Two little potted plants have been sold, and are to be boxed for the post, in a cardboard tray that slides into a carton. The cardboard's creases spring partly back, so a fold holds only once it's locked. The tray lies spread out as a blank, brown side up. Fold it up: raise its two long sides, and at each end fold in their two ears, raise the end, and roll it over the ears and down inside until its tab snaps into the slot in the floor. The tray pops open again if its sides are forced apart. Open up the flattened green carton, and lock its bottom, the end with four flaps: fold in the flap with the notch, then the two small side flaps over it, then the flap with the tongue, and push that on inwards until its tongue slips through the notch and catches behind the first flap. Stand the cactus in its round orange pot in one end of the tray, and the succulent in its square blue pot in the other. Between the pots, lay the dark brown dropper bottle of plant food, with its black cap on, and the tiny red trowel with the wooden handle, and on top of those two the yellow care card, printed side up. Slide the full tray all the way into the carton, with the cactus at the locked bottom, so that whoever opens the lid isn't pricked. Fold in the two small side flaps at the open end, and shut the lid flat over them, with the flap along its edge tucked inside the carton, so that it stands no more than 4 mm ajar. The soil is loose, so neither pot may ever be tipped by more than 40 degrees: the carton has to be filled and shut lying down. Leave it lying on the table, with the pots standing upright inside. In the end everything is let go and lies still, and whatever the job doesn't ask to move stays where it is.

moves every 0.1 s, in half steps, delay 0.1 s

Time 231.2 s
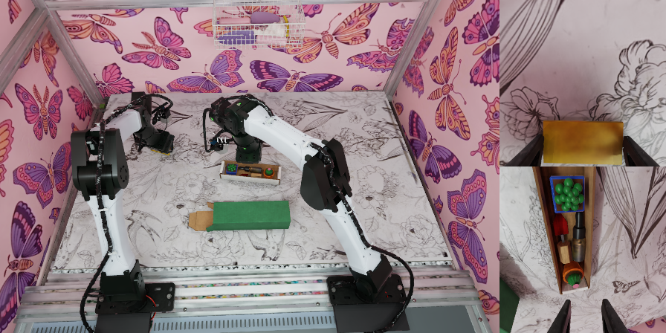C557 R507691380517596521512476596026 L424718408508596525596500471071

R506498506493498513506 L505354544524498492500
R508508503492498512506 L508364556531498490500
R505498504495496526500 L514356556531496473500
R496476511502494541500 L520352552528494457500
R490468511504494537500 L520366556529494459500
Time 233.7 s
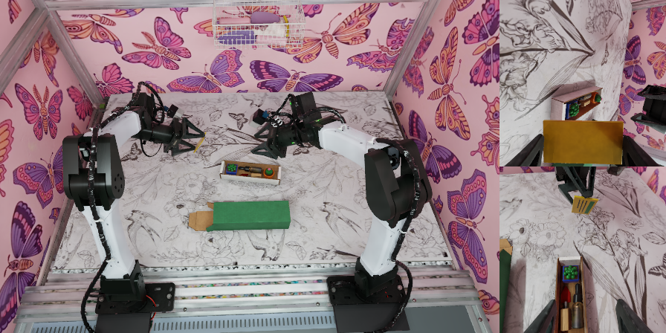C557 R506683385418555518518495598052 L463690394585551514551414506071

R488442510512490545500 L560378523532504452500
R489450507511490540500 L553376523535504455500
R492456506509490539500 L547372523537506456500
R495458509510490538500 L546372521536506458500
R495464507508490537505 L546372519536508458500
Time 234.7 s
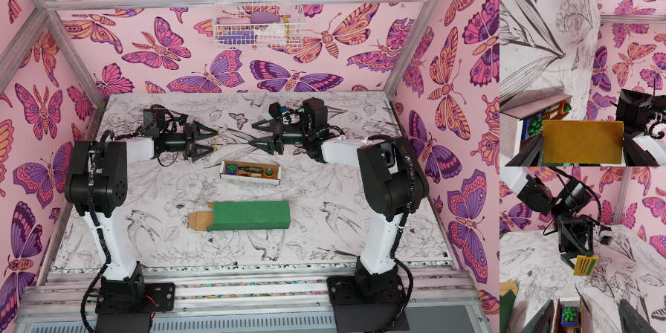C557 R503674388402515516516499599057 L476689394594527523523404517071

R499480504508492531500 L542368500539514463500
R499482504510494527500 L542372496538516465500
R501486503508494524505 L541382491537516467500
R501490498507494522505 L540392489535516468500
R501492498507494522500 L539404486532516469500
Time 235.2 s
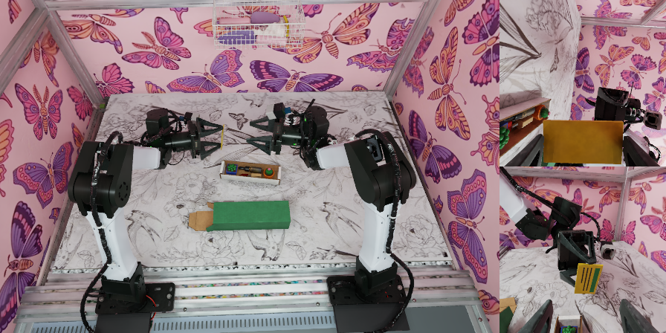C557 R502673389401499515515500599060 L481683394596513526509402515071

R501496498506496519500 L534412487531514473500
R503498499505496517500 L528414487532512475500
R505496498505496510500 L526412486533512478500
R503496497506496506500 L527414484533512478500
R505500498505498504500 L527420484531512479500
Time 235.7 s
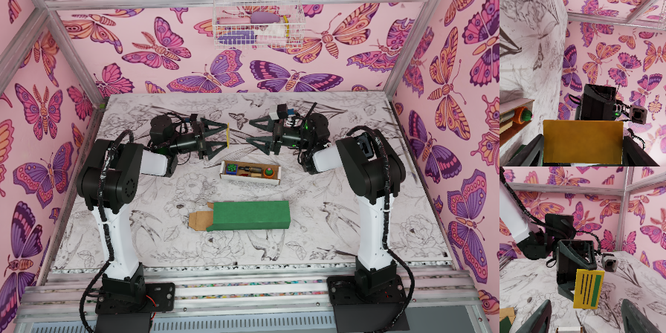C557 R501672389401490513513500599061 L486681394596503527499401516071

R504504499 L523424483532512482500
R504508501 L516426485531512485500
R502508501 L512426485532512488500
R502504501 L512428485533514491500
L512432485532514492500
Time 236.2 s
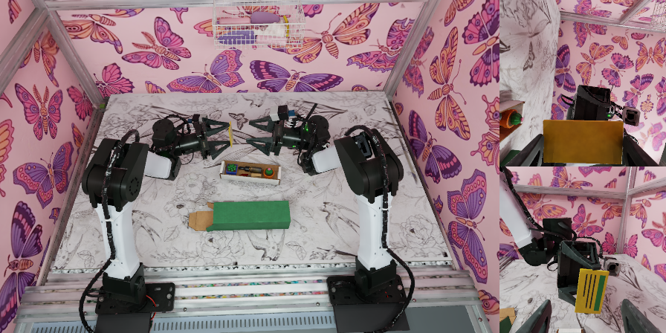C557 R501672388401489512512499599061 L488679394596498528493402516071

L510434483532514492500
L510438484530512494500
L508442488530512494500
L505452491525508494500
L503462492520504497500
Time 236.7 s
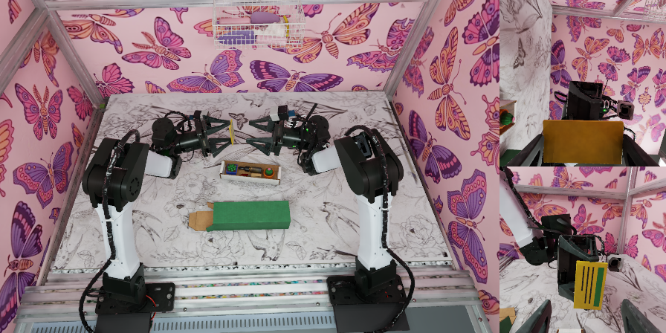C557 R501672388401488511512498599061 L489675393597494523492401510071

L500478494513502498500
L499488497507500498500
L498492499
L497494501
hold
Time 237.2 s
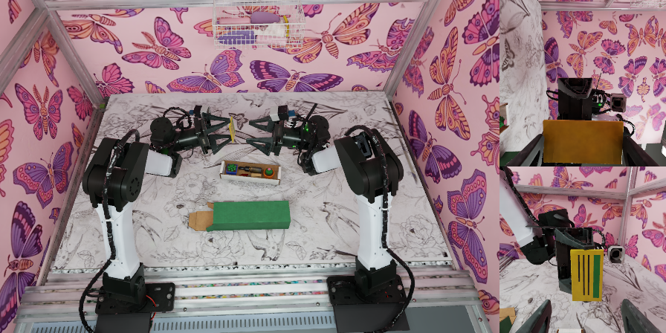C557 R501672388401488511512498599061 L489671392597491521490401503071

hold
hold
R480498503
R464496506
R456494510
R454494509
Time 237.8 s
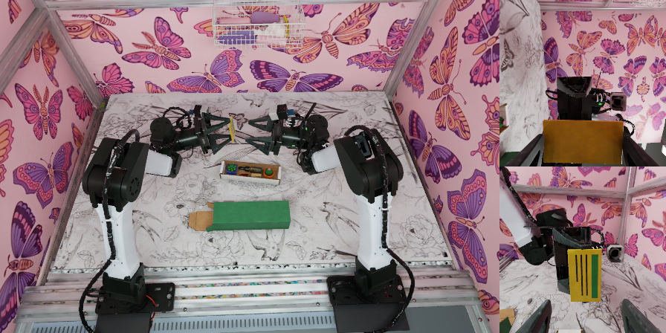C557 R501672389401489512512499599061 L489671392597491521490401502071

R459500507
R468504508
R471504509
R474502508
R472500507
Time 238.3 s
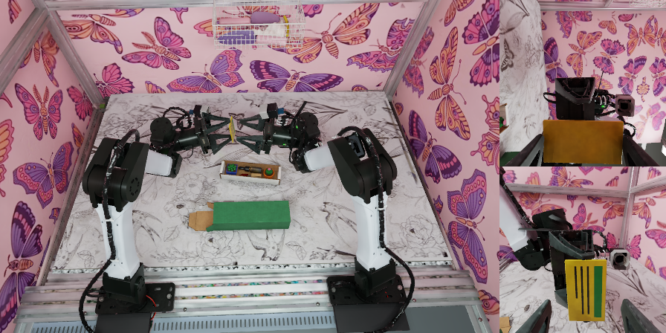C557 R495672389401489511511500599061 L489671392597491521490401502071

R473498505
R475498504
R482500504
R486500504
R488500504
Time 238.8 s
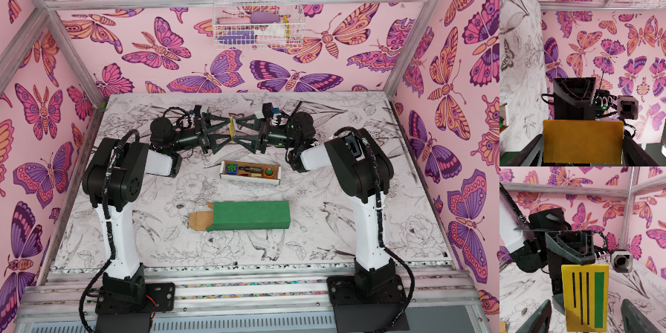C557 R491672390401489512512500599061 L489671392597491521490401503071

R489498502
R489496502
R489496500
R491496501
R496500501
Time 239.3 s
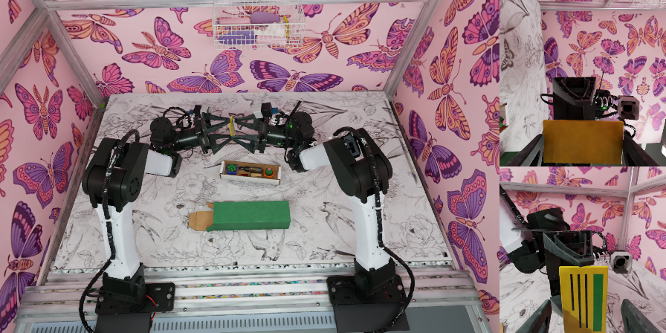C557 R491672390401489512512500599061 L489671392597491521490401503071

hold
hold
hold
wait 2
R497498497500500500494
R491498495500500500494
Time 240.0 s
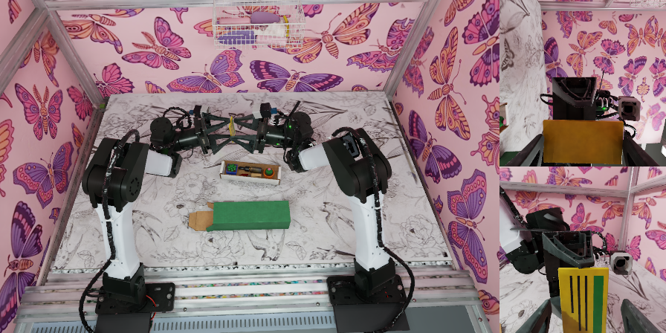C557 R490672390401489512513499599060 L489671391597491521490401503071

R491498495
R493498495
R499498497500500500476
R500498500500500500476
R500498500500500500487
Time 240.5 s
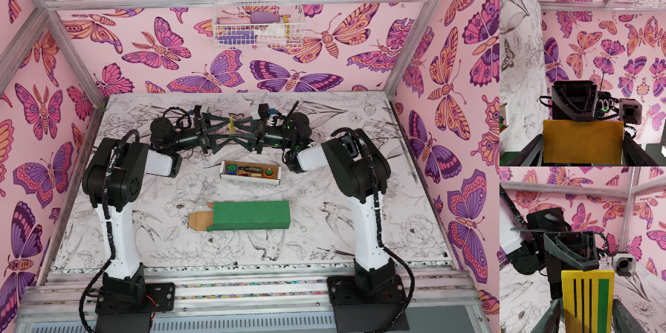C557 R489672390401489512512499599045 L489671392597491521490401503071

R501498498500500500494
R501498498500500500494
R501498498500500500494
R500498500500500500504
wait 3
L500500500500500500519
L500500500500500500519
L500500500500500500512
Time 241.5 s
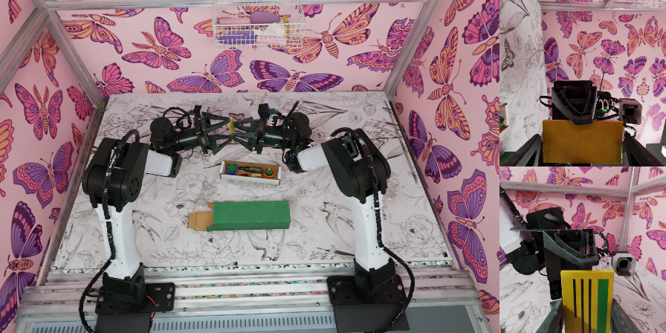C557 R489672390401489512513499599039 L489671392597491521490401503077

R501496498
R501496498
R501496498
R501496498 L471502503
R501496498 L442506507
R501496498 L447506505
R514496496 L460506500510498508500
R525494494 L480512491519496513500
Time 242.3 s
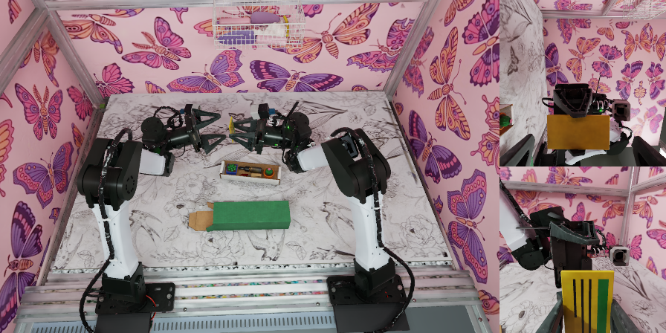C557 R489672390401489512513500599039 L483671394597491524490401503089

R532496494499500496500 L488514485525494519500
R531492492500498489500 L484512492531492522500
R530488494502498484500 L482514496532490524500
R526494492500496481500 L476520502531488526500
R523512489496496475500 L473522503528486529500
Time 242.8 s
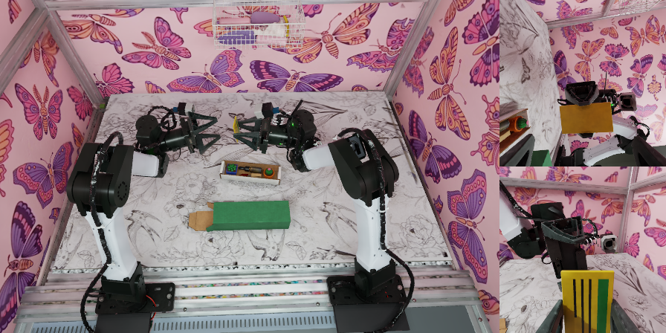C557 R492671389401493513513498599039 L479671392596497528500401487089

R521530488491496471500 L473522503530488530500
R521536488490496469500 L475524504529490532500
R521534488490496469500 L476526502528490533500
R519530488491496471500 L474530501526492535500
R519524490493496472500 L475528499525494537500
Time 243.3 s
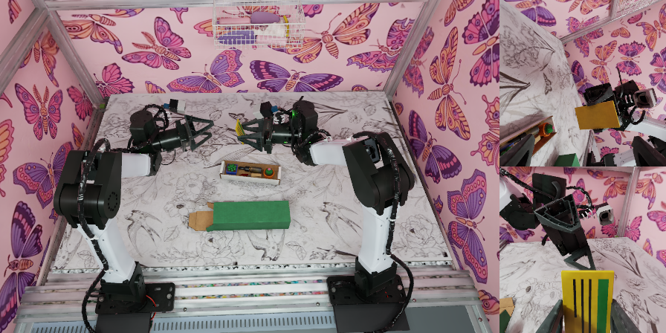C557 R495674388401510513513498599039 L474672392593507536519406470089

R518522492495498473500 L473526499525498537500
R518520492495500473500 L474526501524500538500
R518520492495500473500 L473520503526502539500
R516518491495500473500 L475512504528504540500
R515516493495498473500 L476510502528508540500
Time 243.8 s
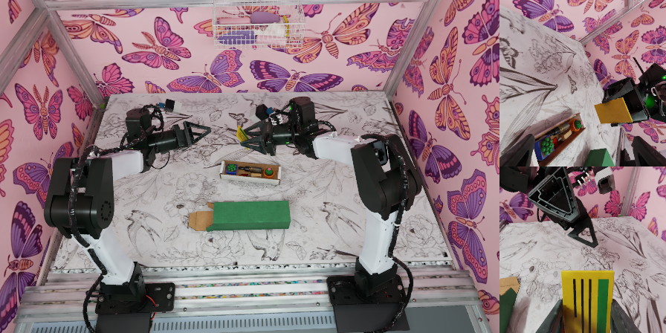C557 R498678386404526512512499599039 L469677392588522541540418459089

R514516490495498473500 L476510502528510540500
R515516488495498473500 L475514499526512541500
R514518486493498472500 L475516498526514541500
R510516483493498472500 L476516496524516540500
R507512481495498473500 L476514496524520540500
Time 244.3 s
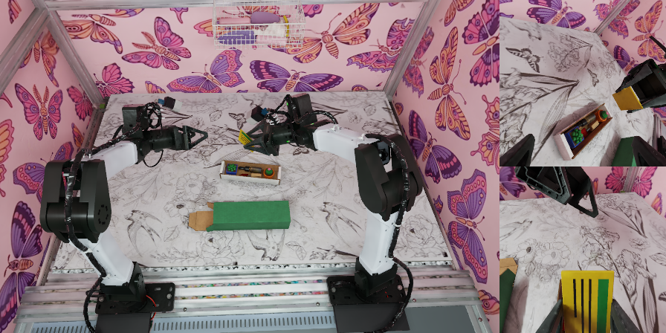C557 R500682387411543512513499599039 L465679393583537542555437445089

R510522478493498466500 L477514494522522540500
R513528477491498459500 L477514494519524541500
R514534478490498452500 L480522491518528540500
R515544476489498447500 L481528489514530539500
R520560473484500443500 L481538489512532538500
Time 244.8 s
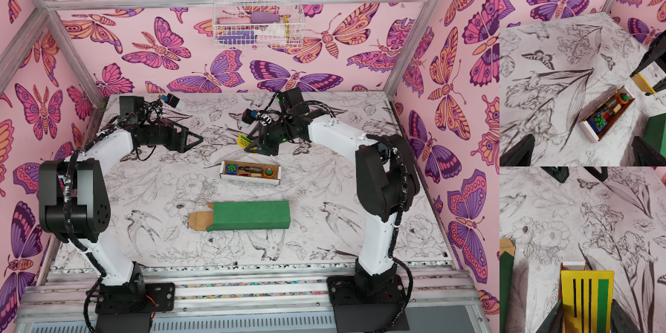C557 R501683385422562513513495599039 L461679392577550539561462430089

R523576472480500442500 L481548487508534537500
R527582471478502441500 L482550485507536534495
R527578471479502439500 L485548484505538534495
R526570475481502440500 L485546484506542532500
R525566477481502440500 L487544483504544531500
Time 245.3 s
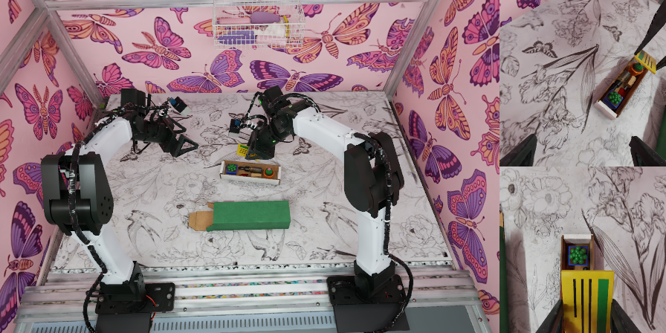C557 R502691382447584510511495599039 L457683392570564531553483417085

R527566478481502440500 L490546481503546529500
R529568478479504439500 L491546478499546525500
R529556478480504455500 L497540478496536518500
R530542477483504471500 L498538476495538515500
R528528476485506482500 L498538476497542516500
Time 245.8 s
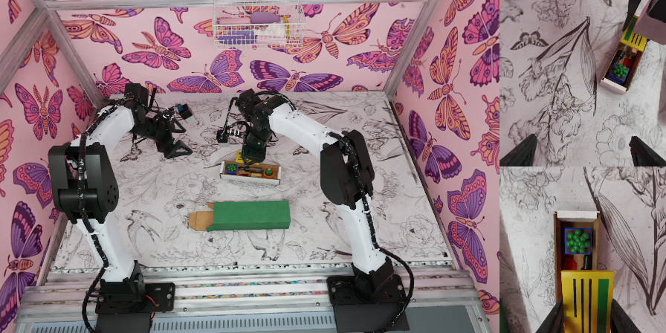C557 R501698383473596507509495599039 L454687392564574522535497406085

R519518481487506489500 L497538480497546514495
R514516484487504493500 L500540477495546513495
R510516484489504496500 L501536473492540510500
R506514489491502497500 L504534472490540509500
R503512492492502499500 L506534472489544507500
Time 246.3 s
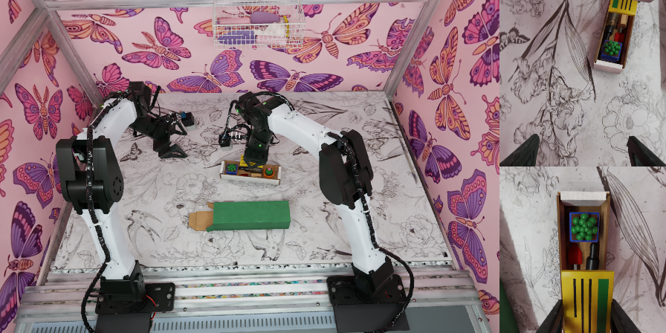C557 R505699380480598504510498599039 L452691391558581511511505401080

R502510494 L508532473488540504500
R499504497 L508530471487530502500
L509524469485518499500
L511516474486512497500
L511516481485508495500
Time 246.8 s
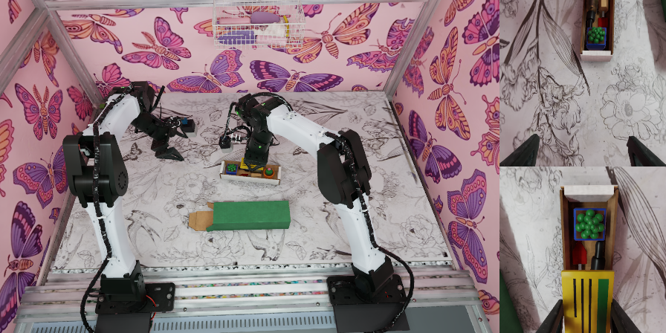C557 R505701379481598501511501599039 L451693390554584502494506400080

L513514481485506495500
L514516484485504495500
L512514485487502495500
L510508489491502495500
L508498494495500496500
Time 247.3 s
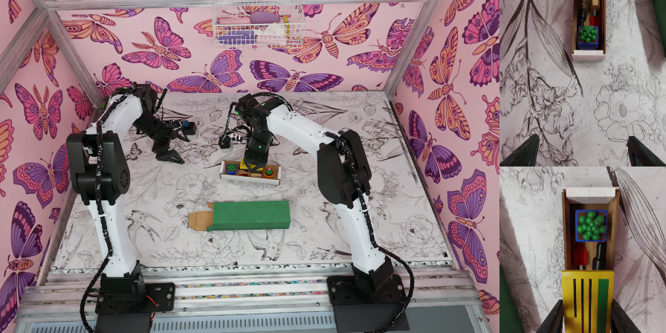C557 R505701379480598501511502599039 L451696388554584496491501400080

L507494498
L506496502
hold
hold
hold
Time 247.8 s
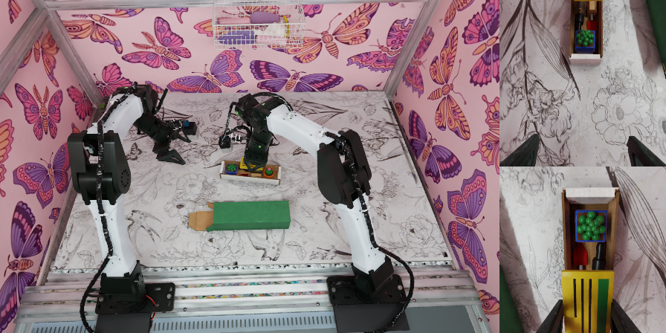C557 R505701379480598501511501599039 L452695387556583495491500400080

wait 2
R499510504
R496518505
R495528507
R495534507
R499532504
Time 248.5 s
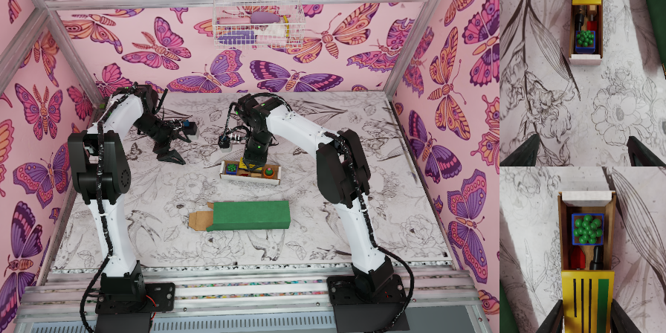C557 R504702380479598502511501599039 L452695387556583495491500400080

R500530500
R503530497
R504532495
R505536493
R505530493
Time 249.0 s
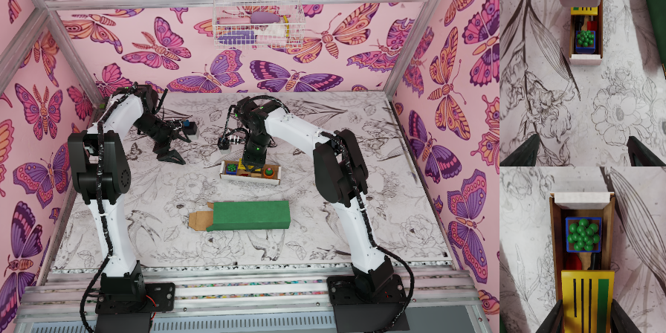C557 R503705381479598502511500599039 L452695387556583495491500400080

R505524493
R506520494
R506518494
R507518492
R505518491
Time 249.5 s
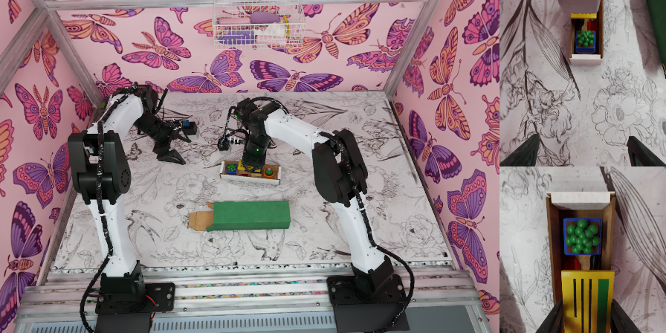C557 R503707381479598503511500599039 L452695387556583495491500400080

R505516491
R504510495
R503504499
hold
hold
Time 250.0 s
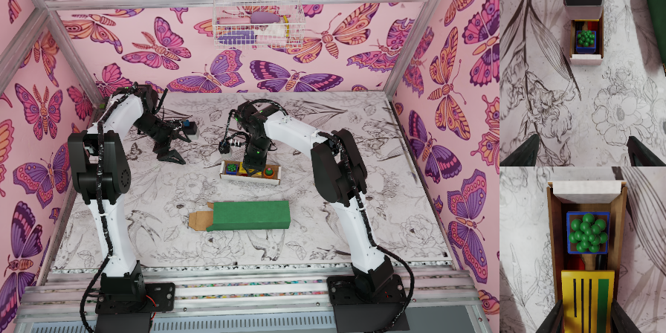C557 R504709380480598501511501599039 L452695388556583495491500400080

hold
R500502500
R500504500
R500504500501498498508
hold
R502502501501498498514
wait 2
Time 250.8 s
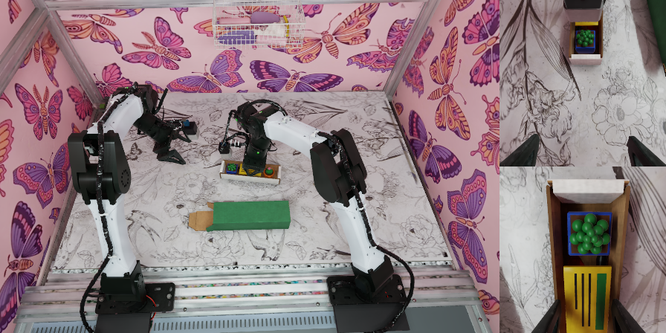C557 R504709380480598501511501599048 L452695388556583495491500400080

R502498501501500498494
R502486501500500500494
R502472501
R502460501
R499450502
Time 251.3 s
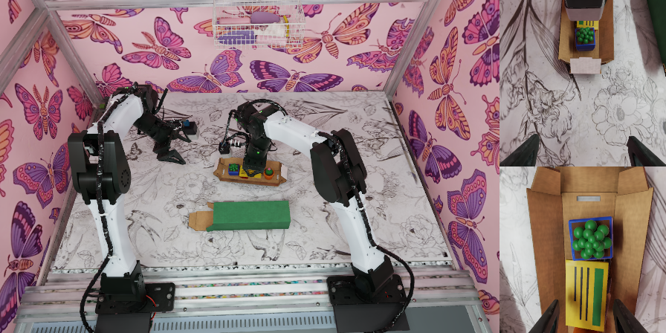C557 R504709380480598500511502599047 L452695388556583495491500400080

R500434500
R501422496
R517432483501498503500
R535452468500496506500
R546462455499496510500
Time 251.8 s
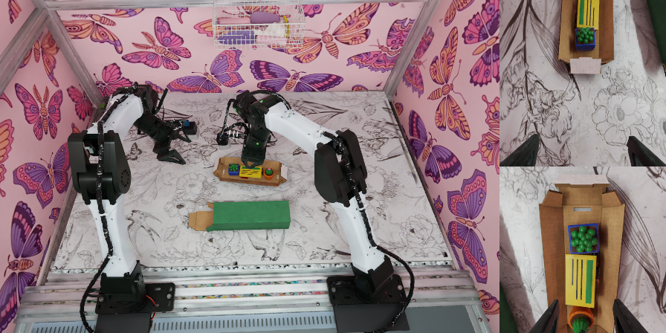C557 R504700380480598501510501599047 L452695388556583495491500400080

R543452462505496517500
R533444473509494522500
R526446473510494525500
R525452473510492525500
R526456469508492524500
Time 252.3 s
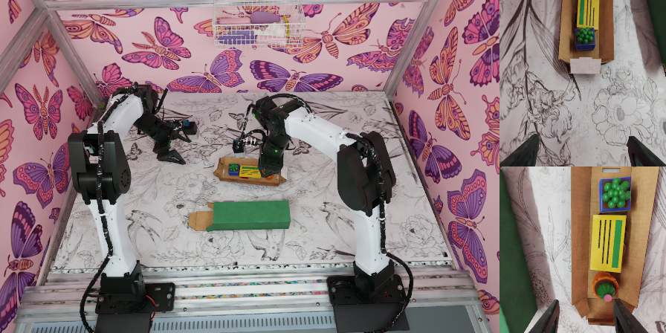C557 R515698372476597498509504600047 L452695388556583495491500400080

R534454463508492526506
R543450456509492529506
R538450458509492529500
R538452454509490529513 L525504496
R537456450508488531512 L553510494
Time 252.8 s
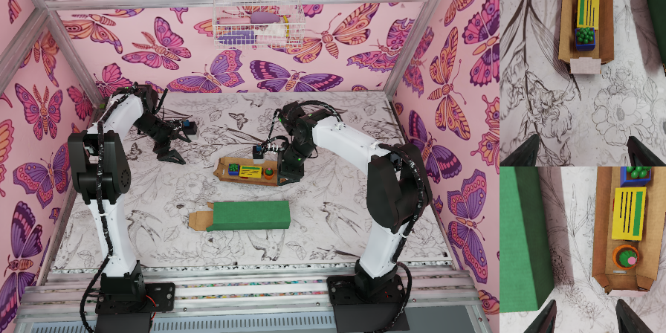C557 R526694363466594498506504600055 L453695388556583495491500400080

R535464449507488528507 L562512492
R528474440507488528512 L568514488
R516482438507488528512 L562510492
R511490434505488527507 L555506494503494499500
R502486458507490522500 L537498498503494499500
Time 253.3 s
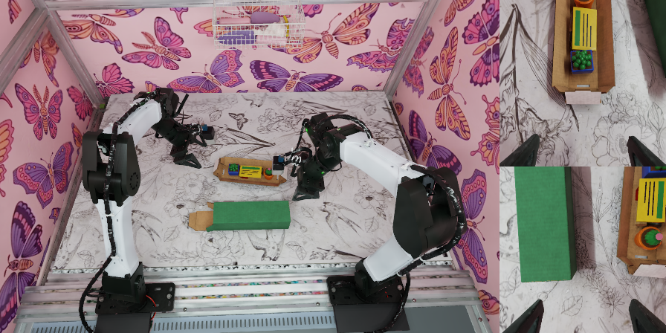C557 R535692353456590498502504600075 L465699386555583493489499401080

R494488470508492520512 L527494501505494498500
R490492473508494520512 L523490502505494498500
R492496469506496519506 L524492498504496499500
R493492472505496517500 L527488495
R490488480507496515500 L522488497
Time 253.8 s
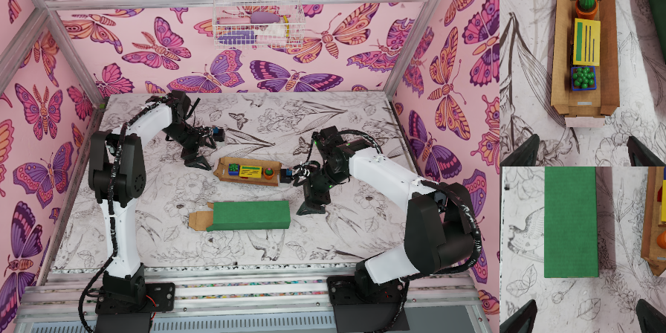C557 R537695344449586496498503600088 L473701385556583493490499401080

R489488483505496515500 L516490497
R492490482505498515500 L511490498
R492490482504498514500 L510492495
R492490480504498514500 L512492496
R492486487504498512500 L508492496
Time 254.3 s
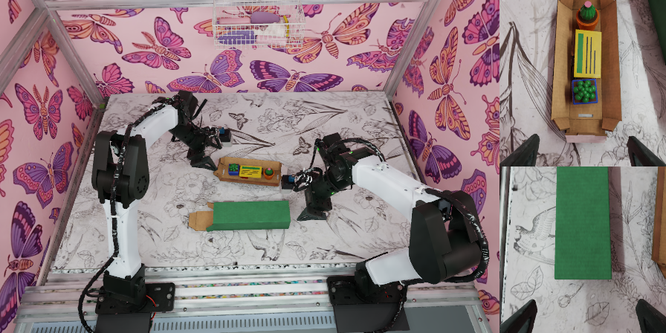C557 R537696341447584496497503600088 L476701385556583494490499401080

R493486491505498510500 L503490497
R492484497505498510500 L497490497
R492484497505498510500 L494490498
R493484495503498510500 L495490496
R493486495504500508500 L494488498
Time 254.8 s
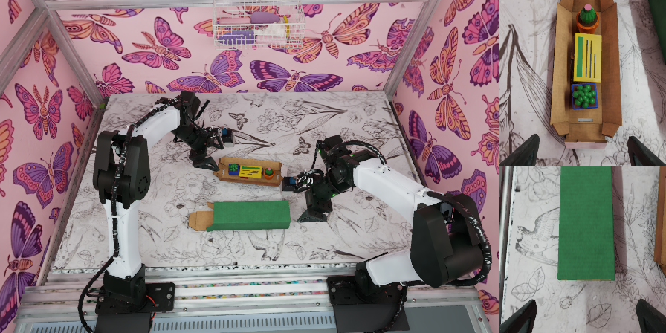C557 R537696340445583497496502600088 L478702385556583493490499400080

R493488495502500507500 L496488499
R495492496 L497484501
R496496499 L497486501
L499492502
hold
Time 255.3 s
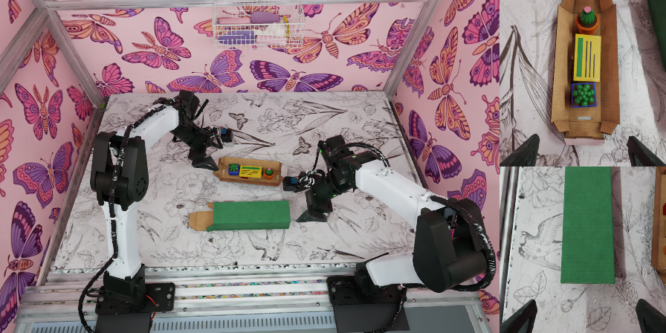C557 R536695340442581497496500600088 L478700385556583495491501400080

L498504499
L498504499
L498504499
L498504499
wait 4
R511496527501504496500 L509506499499498510492
R523490555501506492500 L517510500501496520492
R527486567500506489500 L522510499500494523500
R530490577501506485495 L527508501503494529494
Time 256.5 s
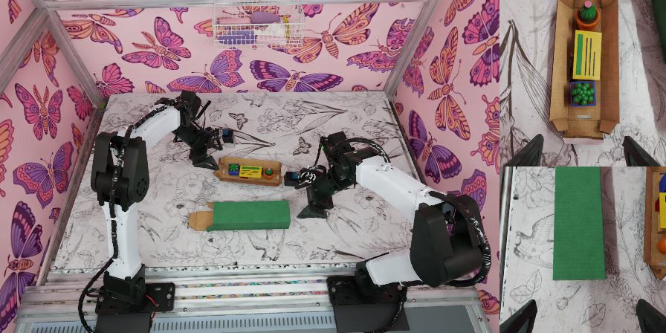C557 R537694342442581498499501600088 L478701384553585496492500400073

R533498573500504483495 L525506507504492531494
R533502563500504483500 L518506509504492531500
R532510566498504482486 L515514505501492532493
R529516572498504482486 L515522501498490535494
R526518569500504483493 L511528500496490535500
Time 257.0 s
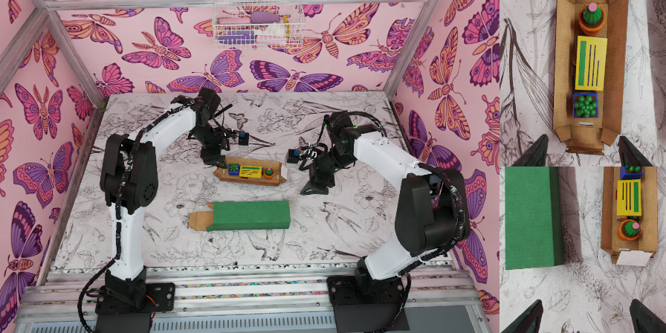C557 R541692359447585502505501600073 L484700384537593501494503400063

R528522571500506483486 L514528496495490537494
R526522571500506481486 L512524496495490537494
R525520573500506483492 L511522498496490535500
R521518548499504485500 L503534497497492527500
R518514521498502489500 L495546496496494518500
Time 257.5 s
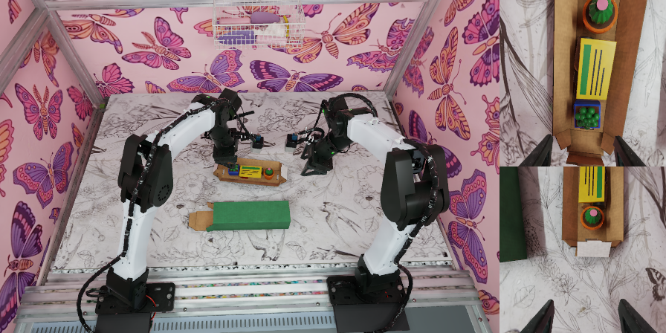C557 R544695374453588505510500600056 L489702384520598503497503400056

R513508507499500491500 L491554497496496511500
R509506503498500493500 L494558498495498509500
R509506503498500493500 L499554502496498505500
R509506503 L502542505
R508506503 L501538503
